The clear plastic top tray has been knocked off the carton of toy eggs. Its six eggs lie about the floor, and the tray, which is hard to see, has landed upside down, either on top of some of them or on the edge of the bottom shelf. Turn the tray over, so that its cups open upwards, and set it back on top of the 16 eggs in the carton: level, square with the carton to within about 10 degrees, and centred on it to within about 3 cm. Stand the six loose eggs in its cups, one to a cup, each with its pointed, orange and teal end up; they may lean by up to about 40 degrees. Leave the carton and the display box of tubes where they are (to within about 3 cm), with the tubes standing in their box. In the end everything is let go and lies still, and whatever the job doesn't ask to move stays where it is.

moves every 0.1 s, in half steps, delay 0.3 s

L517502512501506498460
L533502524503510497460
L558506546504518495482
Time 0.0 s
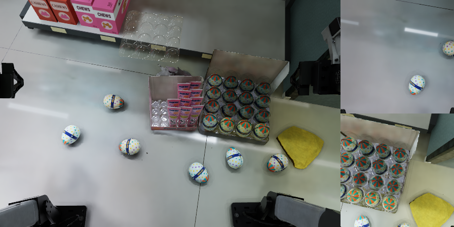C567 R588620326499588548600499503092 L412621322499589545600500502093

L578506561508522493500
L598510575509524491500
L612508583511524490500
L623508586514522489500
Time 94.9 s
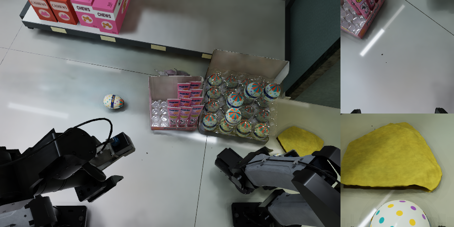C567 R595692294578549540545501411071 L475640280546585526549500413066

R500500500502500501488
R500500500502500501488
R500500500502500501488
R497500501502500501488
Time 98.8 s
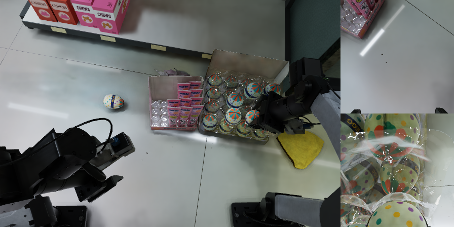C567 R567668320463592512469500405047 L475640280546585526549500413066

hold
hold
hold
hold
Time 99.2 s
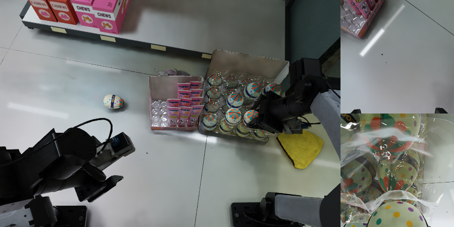C567 R566668320460591511470499405047 L475640280546585526549500413066

R502500501501500498520
R502500501501500498520
R502500501501502498512
hold
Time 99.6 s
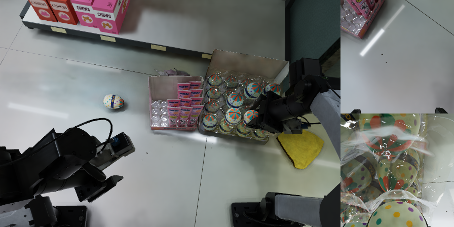C567 R566668320460591511471499404051 L475640280546585526549500413066

hold
hold
hold
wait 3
R503480497
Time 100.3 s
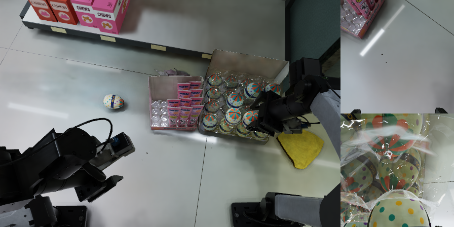C567 R566668321460591512471499404066 L475640280546585526549500413066

R508460497
R511426500504496500500
R515396511512492499500
R483402528524458495500
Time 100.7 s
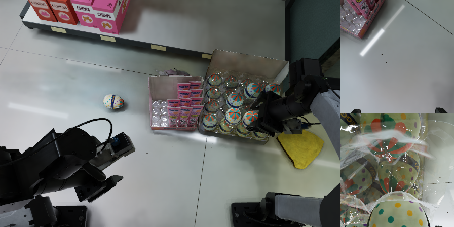C567 R566668320460591510470497405066 L475640280546585526549500413066

R452422538532428492500
R426446541533406491500
R418464540531398490500
R418470542534396489500
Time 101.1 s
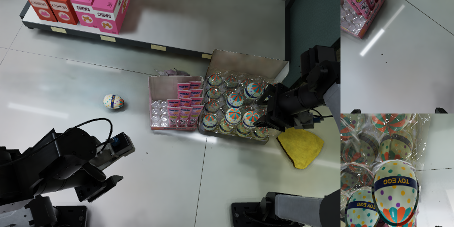C567 R566655320460591509478500403066 L475640280546585526549500413066

R416470541537394490500
R413472542540394489500
R411476541542394490500
R408480539542394490500
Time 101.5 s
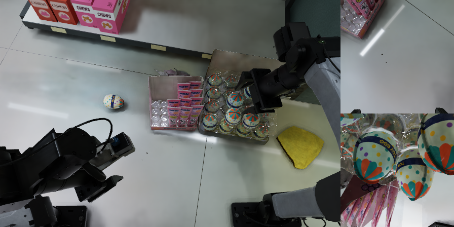C567 R552649326461592503528515405066 L475640280546585526549500413066

R408482539542394490500
R406486539544394489500
R406488539546396490500
R405492536549396489500
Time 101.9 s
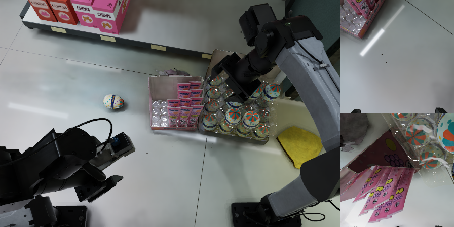C567 R537646332463593502572529437066 L475640280546585526549500413066

R405494536549396489500
R405500536550396487500
R402502537551396488500
R401506534552396486500
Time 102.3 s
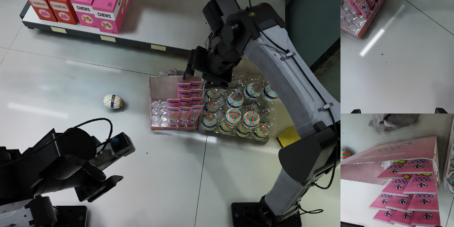C567 R522645338466594505593534488066 L475640280546585526549500413066

R399508534554396487500
R395516529555396485500
R394524527553396484500
R384542518550396485500
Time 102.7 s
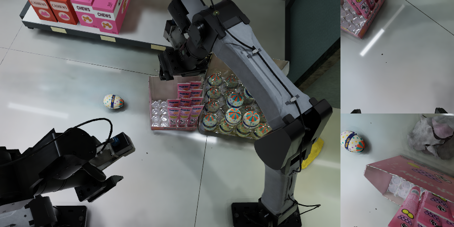C567 R506645343467594511587525542066 L475640280546585526549500413066

R378556513548394486500
R376578497537400490500
R377594486528406495500
R404602483509430504500
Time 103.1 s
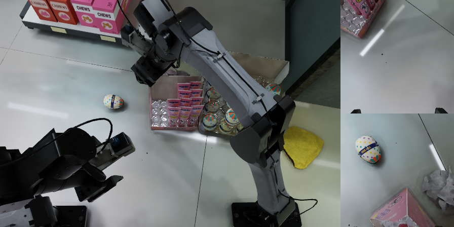C567 R491649347465592518560507579066 L475640280546585526549500413066

R428600480492452514500
R449580481485470513500
R462572476485480509500
R474552480489486506500
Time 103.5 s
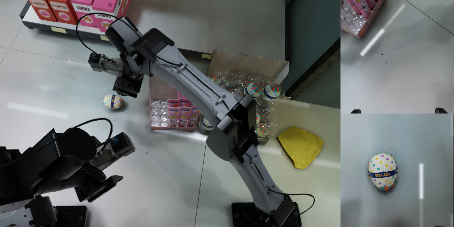C567 R471665347460590515517492598066 L475640280546585526549500413066

R485536480490490502500
R490524484491492500500
R491520487493492501500
R492520490493492501500
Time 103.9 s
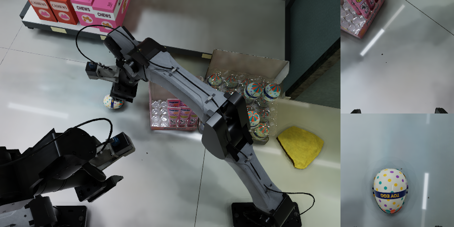C567 R466673346455589508510496599066 L475640280546585526549500413066

R492516490495492502500
R493512492495494502500
R494504495
R495496498
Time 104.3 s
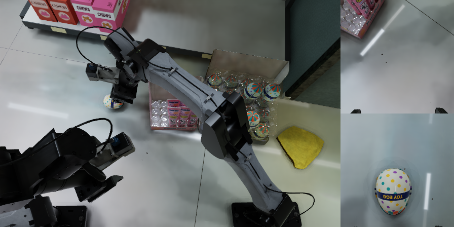C567 R466675345455589506509498600066 L475640280546585526549500413066

R497492501
R497494501
hold
hold
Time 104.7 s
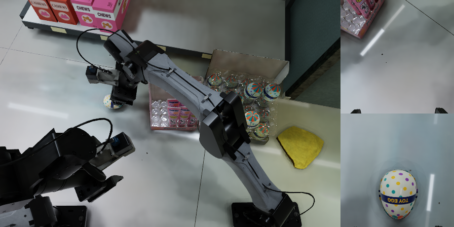C567 R465676344454589503507500600066 L475640280546585526549500413066

hold
hold
R496518500501502498508
R488536501501504498508
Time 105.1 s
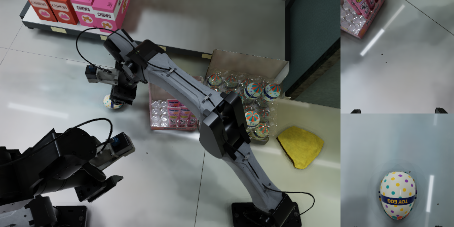C567 R465676345454589503507500600066 L475640280546585526549500413066

R479562502
R478588495498506495500
R484596491494506493500
R491586491493506490500
R495566496496506494500
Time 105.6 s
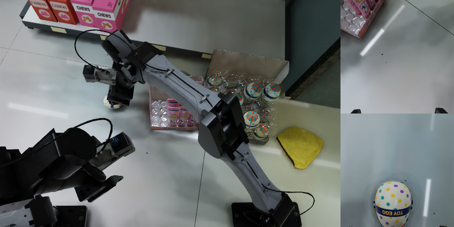C567 R461678346451587506506497600074 L475640280546585526549500413066

R493552501500506496500
R498532499500506496500
R502528496498506495500
R503520497498504495500
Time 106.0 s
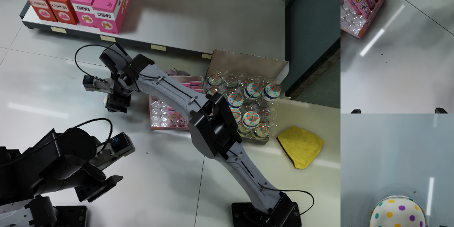C567 R459689345452588504507499600074 L475640280546585526549500413066

R503516499500504496500
R502514501
R502510501
R503510499
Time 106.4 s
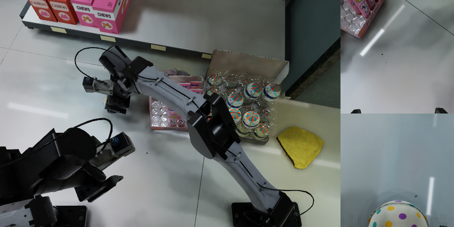C567 R458692345453588504507499600074 L475640280546585526549500413066

R503508499
R503508499
R503508497
R503508497
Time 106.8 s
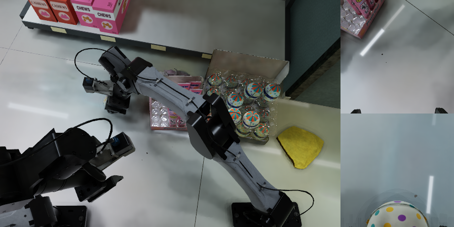C567 R458692345453588505509499600074 L475640280546585526549500413066

R503506497
hold
hold
hold
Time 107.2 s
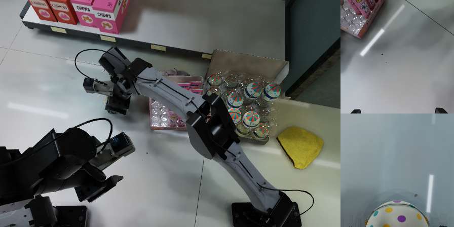C567 R458693345454589505509499600074 L475640280546585526549500413066

hold
R498498499499500502494
R497498501499500502494
R500496500500500500488
R500496500500500500488
R500496500500500500488
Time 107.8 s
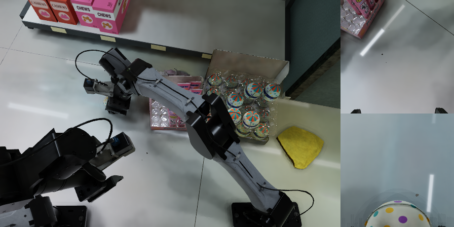C567 R459694345454589505509499600070 L475640280546585526549500413066

R498496499499500502488
R498496499499500502488
R498496499500500500488
R500496500500500500488
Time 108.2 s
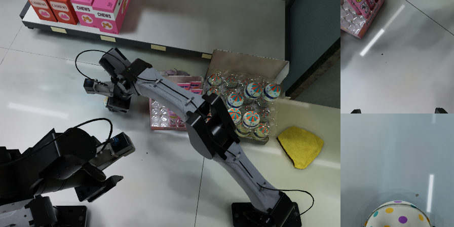C567 R459694345454589505509499600055 L475640280546585526549500413066

R498496499499500502494
R497496501499500502494
R500496500500500500494
R497496501500500500504
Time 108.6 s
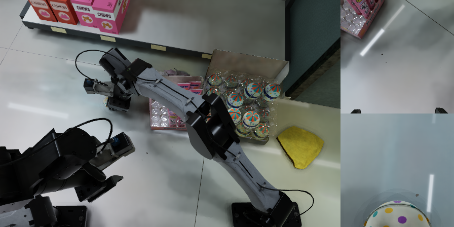C567 R459694345454589505509499600047 L475640280546585526549500413066

hold
R497496503
R501478503
R507458503
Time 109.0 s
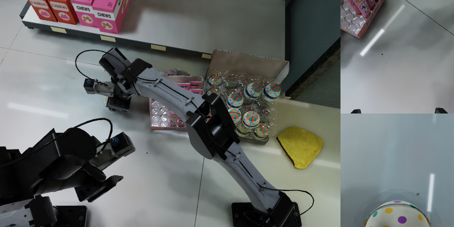C567 R459694345455589505509499600047 L475640280546585526549500413066

R514422522509504504500
R520390544518506508500
R536356562524516511500
R553314587532524517500
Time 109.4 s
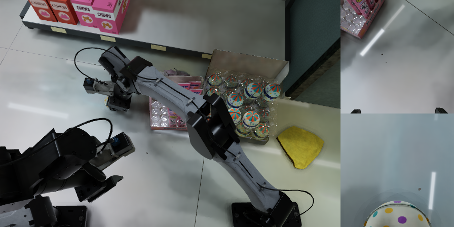C567 R460692344456590504509501600047 L475640280546585526549500413066

R579294597524540524500
R601296592513550530500
R626328566490562533500
R646366537467568534500
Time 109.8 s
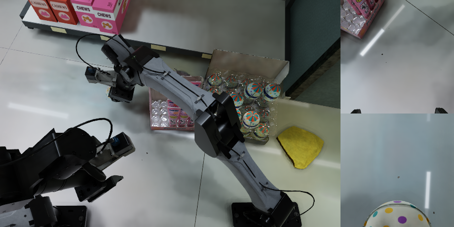C567 R463683348456589509513497599047 L475640280546585526549500413066

R649406506449572534500
R646424483438574536500
R643438459433574538500
R639440449431576537500
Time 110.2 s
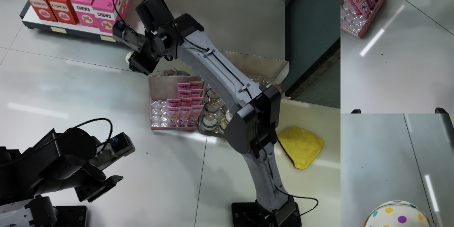C567 R484655362448582523546505588047 L475640280546585526549500413066

R636448441431576537500
R632454437433578538500
R629464433433578538500
R626468430433578536500
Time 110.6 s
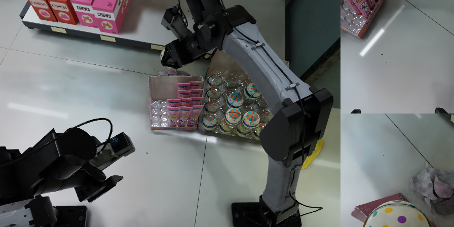C567 R509649357444581516573540555047 L475640280546585526549500413066

R622474428435578537500
R620480429437578537500
R614486428438578540500
R608490430440578541500
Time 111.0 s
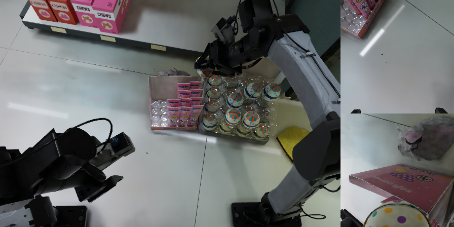C567 R531646348437577513578563502047 L475640280546585526549500413066

R598498433441578544500
R592502436443576544500
R582508440443574549500
R573512445444572551500
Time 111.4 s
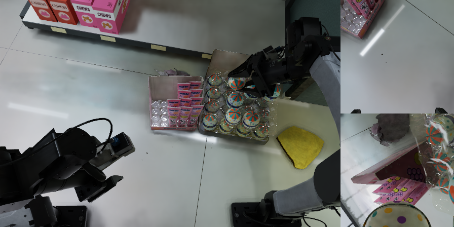C567 R552646337431570518554566448047 L475640280546585526549500413066

R563518447445570554500
R557520451447568555500
R549526454449564556500
R542532460450562557500
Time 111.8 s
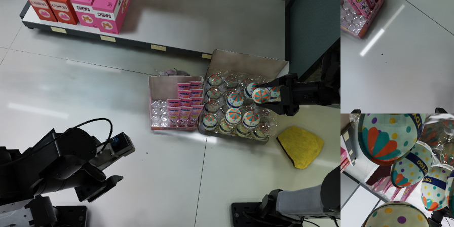C567 R566649330426562525516553417047 L475640280546585526549500413066

R529538465456552553500
R519544471460542550500
R508544482474526534500
R504544491487516518500
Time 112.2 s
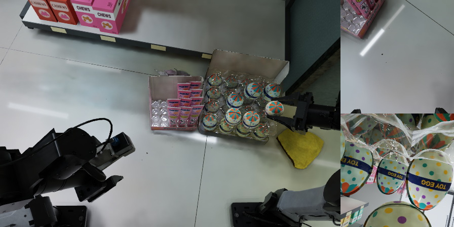C567 R576654323422550537472525407047 L475640280546585526549500413066

R498540495496508509500
R497538492497506507500
R497526492497504507500
R497514492498504505500
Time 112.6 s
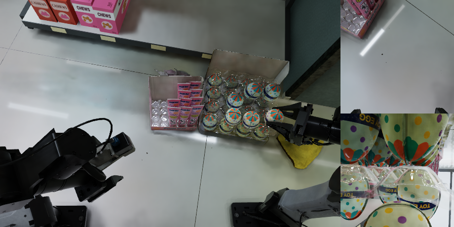C567 R579662321420542543454503411047 L475640280546585526549500413066

R497506492
R497506492
R497506492
R497504492
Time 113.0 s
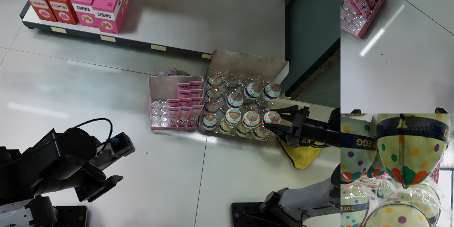C567 R579666321420541543453501412047 L475640280546585526549500413066

R499502493
hold
hold
hold
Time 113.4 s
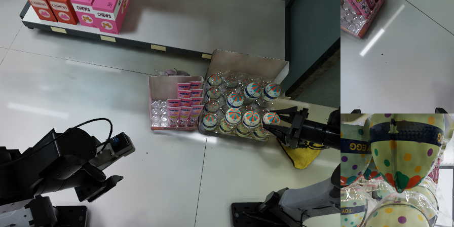C567 R578666320420540543453500412047 L475640280546585526549500413066

hold
hold
R502498501501500498520
R500498500500500500520
R500498500500500500512
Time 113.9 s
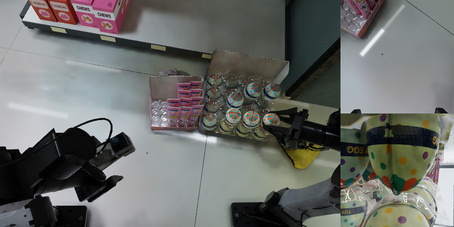C567 R578667320420540544452500412047 L475640280546585526549500413066

hold
hold
hold
hold
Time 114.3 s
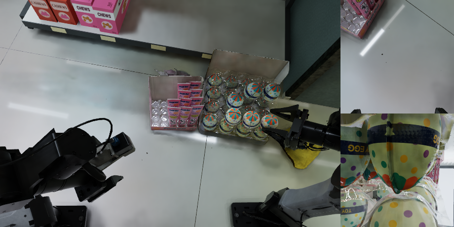C567 R578667320420540544452500412066 L475640280546585526549500413066

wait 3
R506490496
R512480492
R526462490
R539450491508496493500
R550438485502492481500
R556434477494488473500
R561460473488488459500
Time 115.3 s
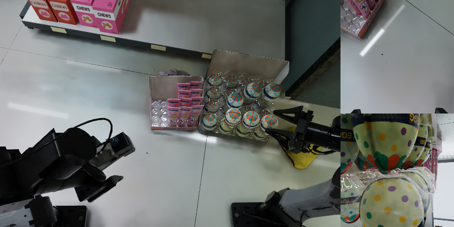C567 R580662317419538544450493414066 L475640280546585526549500413066

R559488467482488448500
R545506468482490452500
R535512472485496460500
R523514482490498474500
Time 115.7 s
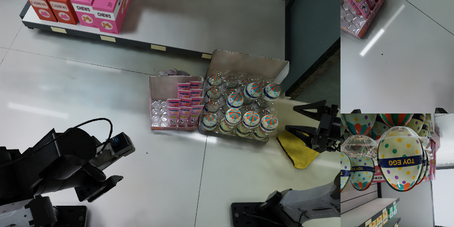C567 R588651315422545543449494414066 L475640280546585526549500413066

R518510490492498483500
R511508494493498490500
R510506498494498493500
R510504498496498494500
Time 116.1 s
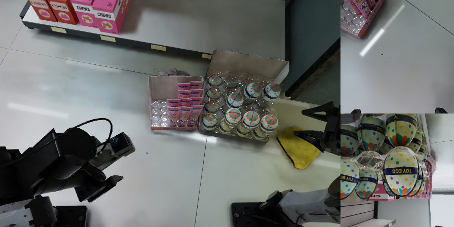C567 R593651312432562539451501413066 L475640280546585526549500413066

R509504500499498493500
R508502501498498495500
R506502501
hold
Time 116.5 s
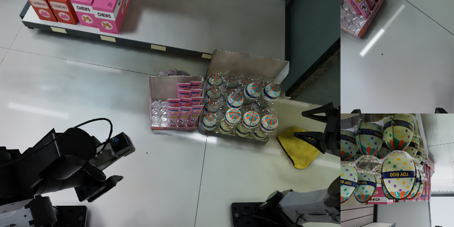C567 R593652311433564537451499413066 L475640280546585526549500413066

hold
hold
hold
hold
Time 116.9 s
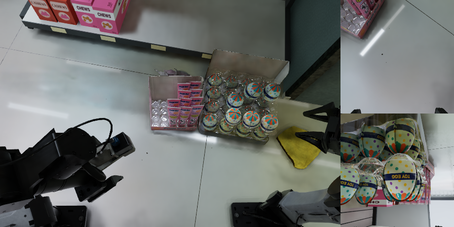C567 R594652311434566536452500412066 L475640280546585526549500413066

hold
hold
hold
hold
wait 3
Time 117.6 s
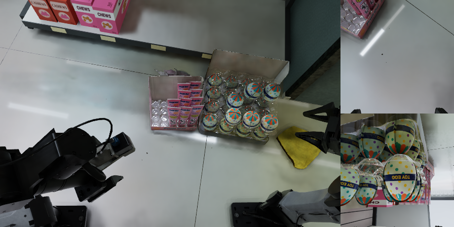C567 R594652311434566536452500412066 L475640280546585526549500413066

hold
hold
hold
hold
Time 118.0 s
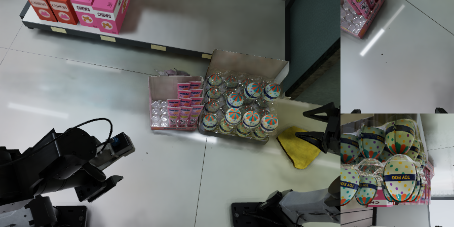C567 R594652311434566536452500412066 L475640280546585526549500413066

done
